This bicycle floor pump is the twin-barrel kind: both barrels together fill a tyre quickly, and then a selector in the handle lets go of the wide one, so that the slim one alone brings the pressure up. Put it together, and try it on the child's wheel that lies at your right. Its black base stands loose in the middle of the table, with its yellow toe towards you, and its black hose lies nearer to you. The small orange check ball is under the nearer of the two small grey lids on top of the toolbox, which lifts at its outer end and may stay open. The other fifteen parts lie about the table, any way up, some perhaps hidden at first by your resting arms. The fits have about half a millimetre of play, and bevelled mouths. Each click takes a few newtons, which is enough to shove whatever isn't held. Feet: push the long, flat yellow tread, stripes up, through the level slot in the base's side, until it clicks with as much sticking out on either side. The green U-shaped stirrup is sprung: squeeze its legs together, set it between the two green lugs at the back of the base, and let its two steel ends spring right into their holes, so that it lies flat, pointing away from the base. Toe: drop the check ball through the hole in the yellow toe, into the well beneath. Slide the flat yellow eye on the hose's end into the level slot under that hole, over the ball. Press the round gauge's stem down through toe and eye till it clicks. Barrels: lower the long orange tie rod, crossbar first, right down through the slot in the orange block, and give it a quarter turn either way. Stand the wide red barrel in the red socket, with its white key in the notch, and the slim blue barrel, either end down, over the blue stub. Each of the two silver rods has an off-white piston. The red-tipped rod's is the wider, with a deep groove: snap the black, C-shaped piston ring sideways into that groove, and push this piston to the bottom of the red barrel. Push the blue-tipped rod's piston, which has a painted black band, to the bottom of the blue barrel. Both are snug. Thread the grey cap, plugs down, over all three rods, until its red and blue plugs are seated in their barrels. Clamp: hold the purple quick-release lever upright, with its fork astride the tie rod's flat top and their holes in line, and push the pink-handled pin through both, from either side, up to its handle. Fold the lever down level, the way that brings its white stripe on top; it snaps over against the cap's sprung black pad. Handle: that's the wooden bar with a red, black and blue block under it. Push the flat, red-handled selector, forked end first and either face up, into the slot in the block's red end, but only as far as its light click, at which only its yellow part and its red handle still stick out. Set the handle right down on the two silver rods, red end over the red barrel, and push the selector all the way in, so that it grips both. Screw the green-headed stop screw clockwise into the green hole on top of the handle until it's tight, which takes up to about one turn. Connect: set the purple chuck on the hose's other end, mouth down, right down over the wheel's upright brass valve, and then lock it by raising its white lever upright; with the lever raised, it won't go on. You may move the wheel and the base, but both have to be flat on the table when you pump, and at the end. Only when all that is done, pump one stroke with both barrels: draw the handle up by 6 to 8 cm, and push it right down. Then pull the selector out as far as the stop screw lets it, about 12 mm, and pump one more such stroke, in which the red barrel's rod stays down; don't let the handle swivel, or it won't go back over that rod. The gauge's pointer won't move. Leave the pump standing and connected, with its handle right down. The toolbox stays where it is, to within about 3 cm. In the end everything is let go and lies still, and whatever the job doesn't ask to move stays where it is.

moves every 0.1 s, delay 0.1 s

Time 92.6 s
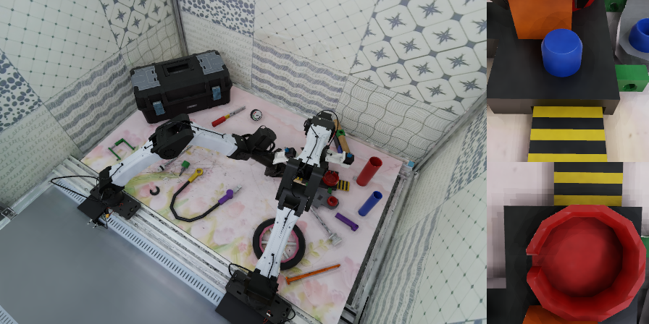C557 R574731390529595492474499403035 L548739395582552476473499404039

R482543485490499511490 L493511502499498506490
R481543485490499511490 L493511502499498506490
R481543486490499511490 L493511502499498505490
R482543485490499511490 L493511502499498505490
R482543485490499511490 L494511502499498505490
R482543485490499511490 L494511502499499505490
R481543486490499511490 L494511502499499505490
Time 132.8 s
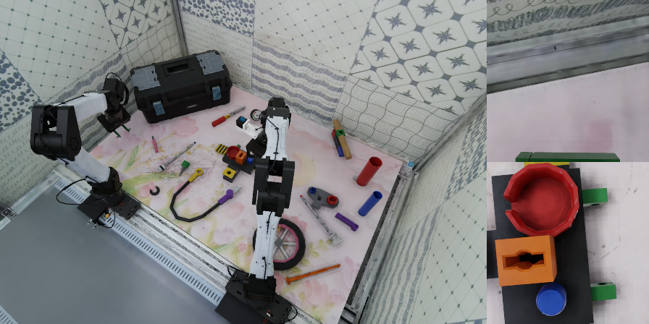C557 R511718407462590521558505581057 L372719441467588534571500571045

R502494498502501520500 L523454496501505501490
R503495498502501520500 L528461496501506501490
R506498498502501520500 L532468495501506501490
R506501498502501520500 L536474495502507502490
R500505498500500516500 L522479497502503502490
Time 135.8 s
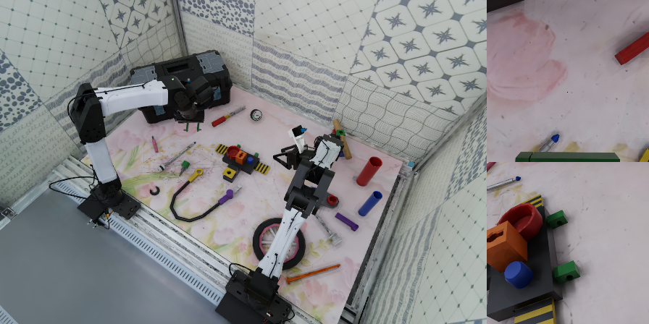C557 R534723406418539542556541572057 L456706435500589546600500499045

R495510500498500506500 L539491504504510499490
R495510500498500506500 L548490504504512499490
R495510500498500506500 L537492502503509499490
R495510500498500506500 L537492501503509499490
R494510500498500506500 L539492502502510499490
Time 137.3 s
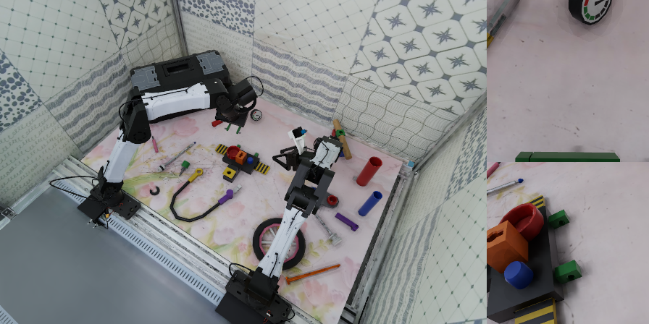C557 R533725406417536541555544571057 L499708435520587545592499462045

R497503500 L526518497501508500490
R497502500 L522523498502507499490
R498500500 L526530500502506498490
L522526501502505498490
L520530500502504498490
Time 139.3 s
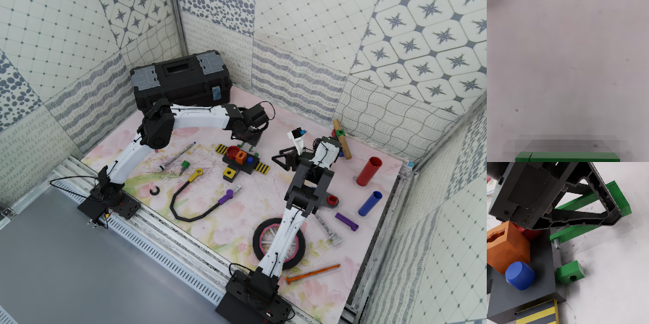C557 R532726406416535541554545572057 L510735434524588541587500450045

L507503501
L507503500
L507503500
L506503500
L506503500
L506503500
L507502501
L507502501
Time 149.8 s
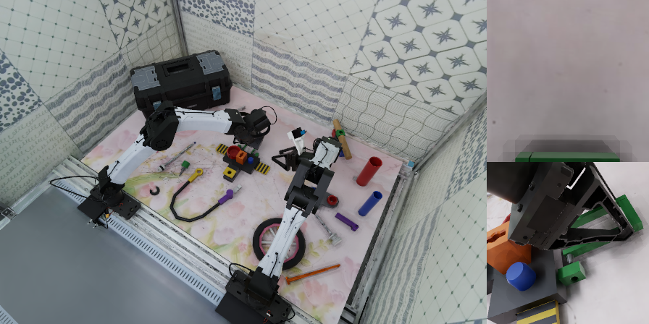C557 R532726406416535541554545572057 L512739434525586544586500450046

L498508500
L498508500
L498508500
L498507500
L498507500
L498507500
L498507500
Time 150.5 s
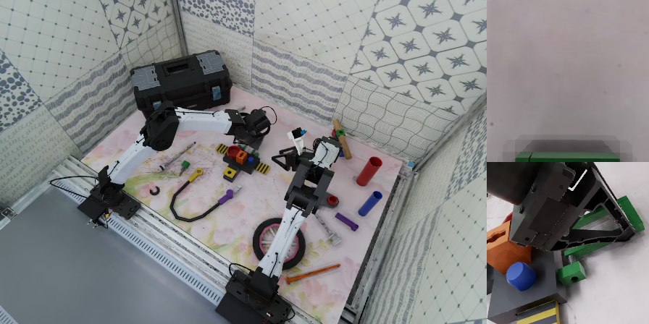C557 R532726406416535541554545572057 L512739434526586544586500450045

L498506499
L499504500
hold
hold
hold
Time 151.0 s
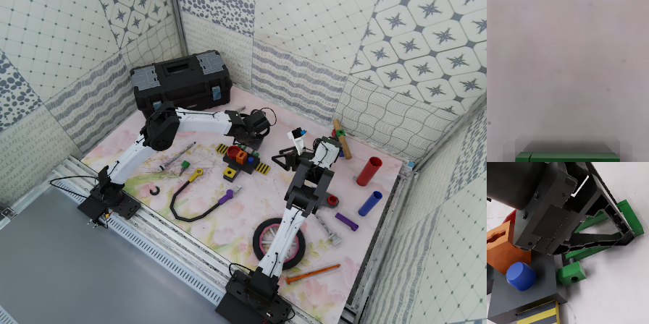C557 R532726406416535541554545572057 L512740434526586544586500450045

hold
L499502500
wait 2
L499502500
L499502500
L498502500
L498502500
L498502500
L498502500
L498502499
L498501498
L498501497
L498501497
L498501497
L498501497499501501514
L498501497499501501513
L498501497499501501512
L499501497
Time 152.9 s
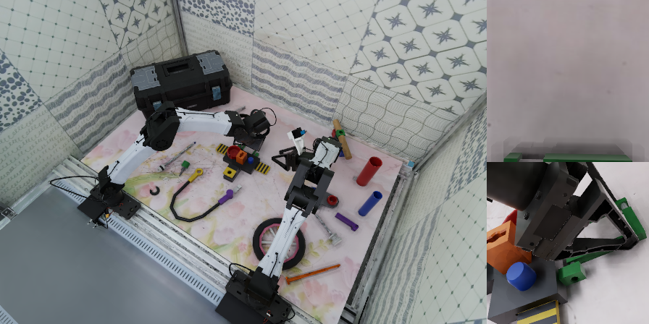C557 R532726406416535541554545572057 L512740434526586544587500450057

L499500497
L499500497
L499500497499501501512
L499500497499501501512
L499500497499501501507
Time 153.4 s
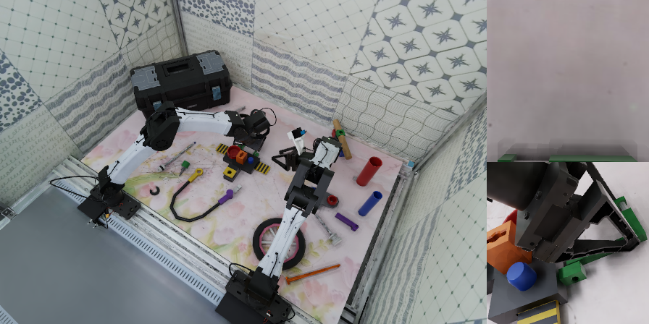C557 R532726406416535541554545572057 L512740434525586545587500450069

L499501496
L499500496
L499501496
L499500496499501501519
L499501496499501501519
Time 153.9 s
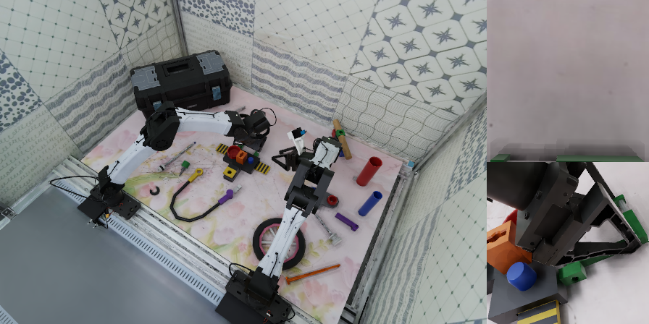C557 R532726406416535541554545572057 L512740434525586545587500450077

L499501496498501501510
L500501496
L500501495
L500501495
L500501496
L500501496
L500501496
L500501496
L500501496
L500501496
L500501496
L500500496
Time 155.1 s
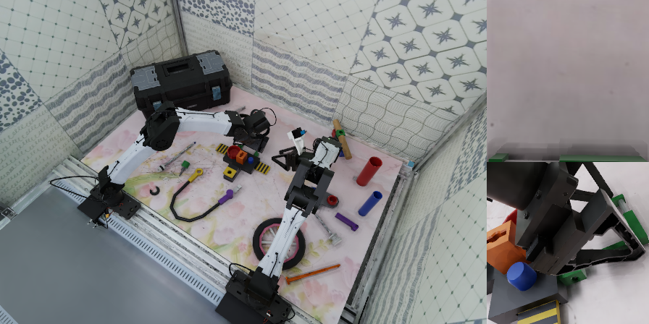C557 R532726406416535541554545572057 L512740434525586544587500450087

L500500497
hold
hold
hold
L498486495
L496472492
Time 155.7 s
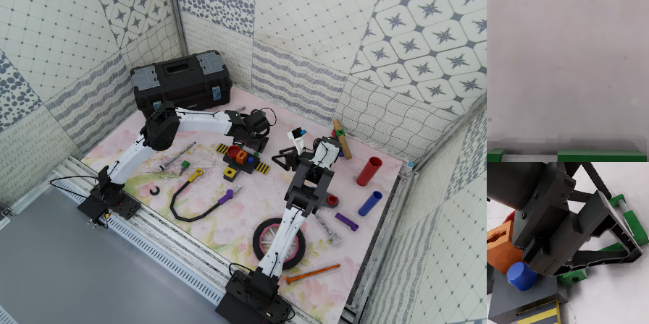C557 R532726406416535541554545572057 L511740434525587543587500450087

L486459490502501499500
L478445490504501497500
L469441497506500494500
L468439507509499490500
L467446514512499488500
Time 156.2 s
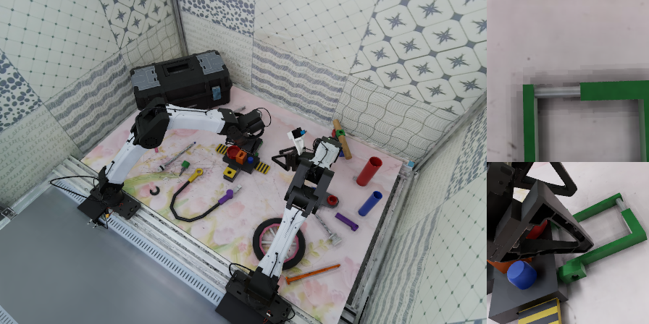C557 R532726406416535541554545572057 L501732427522588541585503448087

L478458517511499489500
L479460520512499489500
L477459521514499488500
L468456518515499488500
L479456519514499488500
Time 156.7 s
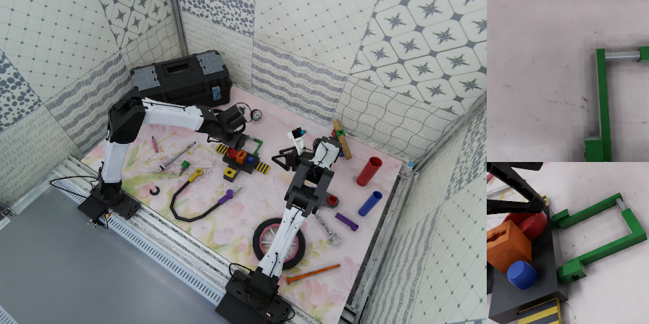C557 R532726406416535541554545572057 L486727428526585545585503447087

L481452521515499487460
L478455520515499487460
L466458517514499489460
L476460517513498490460
L478457518514499489461
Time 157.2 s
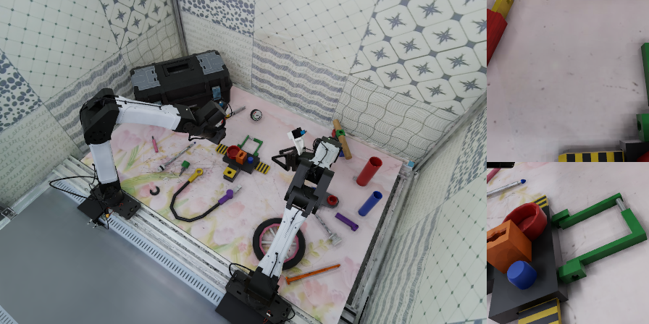C557 R532726406416535541554545572057 L474719430531579552585501447020

L475459517514499489481
L464460514514499489500
L474462515513499490500
L477460514513500489500
L475462513513501489500
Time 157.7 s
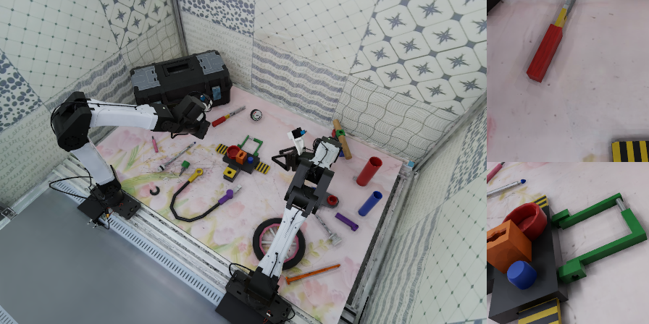C557 R532726406416535541554545572057 L463711433536572559585501447000

L465463511513501489500
L474464511512500490500
L477462511513501489500
L475464510513502490500
L465465509513502490500
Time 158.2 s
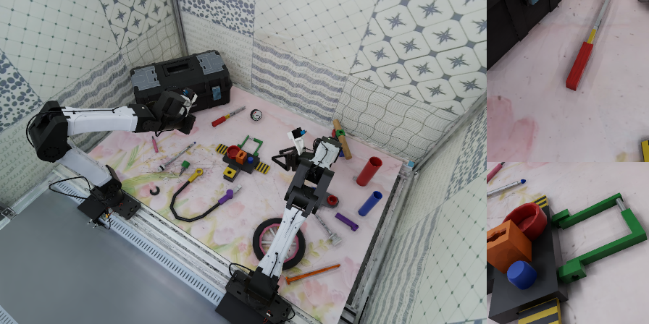C557 R532726406416535541554545572057 L450705435539566564585500447000

L475466509512501491500
L477464508513503491500
L474467507513503491500
L465467507513503491500
L475468506513502492500
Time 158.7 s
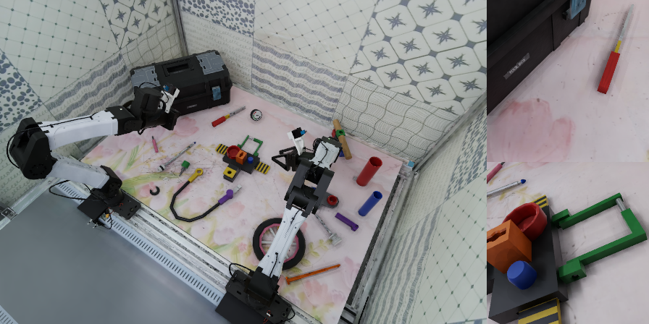C557 R532726406416535541554545572057 L436699437543559569586498448000

L477467505513504493500
L474471503512505493500
L464470505513503493500
L475473502512504494500
L478477502512506495500
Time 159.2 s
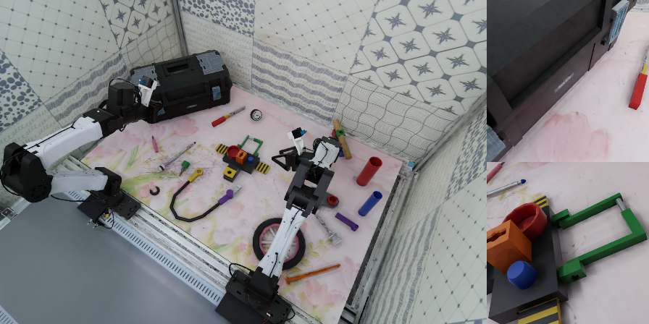C557 R532726406416535541554545572057 L422690441545549575587497450000

L475481504512506495500
L464481507514505494500
L477478504514506495500
L482478506516508495500
L482480510518509495500
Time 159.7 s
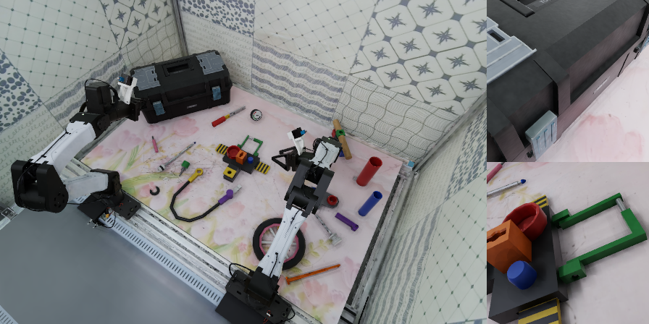C557 R532726406416535541554545572057 L410690443548544576586494449000

L470484516519507495500
L481484512518507497500
L486485513519508498500
L486486517521508498500
L475493523521506498500
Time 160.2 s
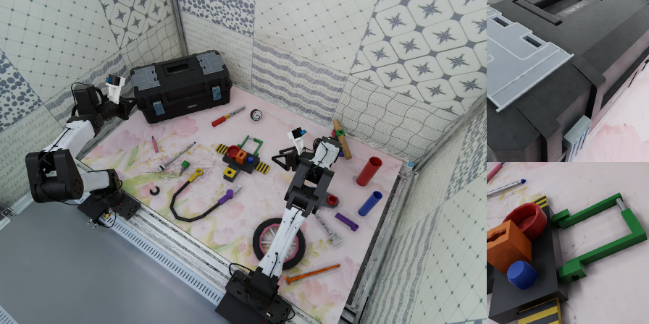C557 R532726406416535541554545572057 L398693449552535578585490448000

L481490517519505500500
L485487517521506501500
L484485519523505502500
L479494522521504501500
L482493516518503502500
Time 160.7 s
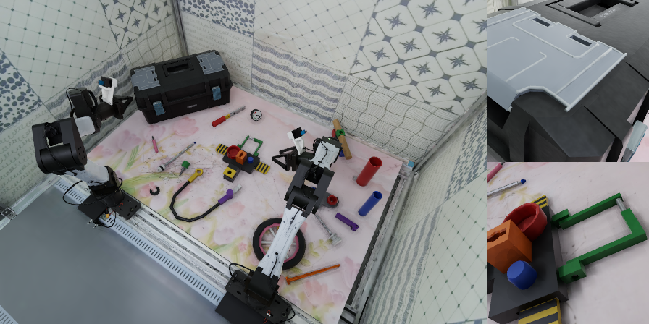C557 R532726406416535541554545572057 L389702458555527579583488446000

L486486514519503502500
L488480512520503503500
L487483512518502502500
L488484511516502502500
L489480509515501503500
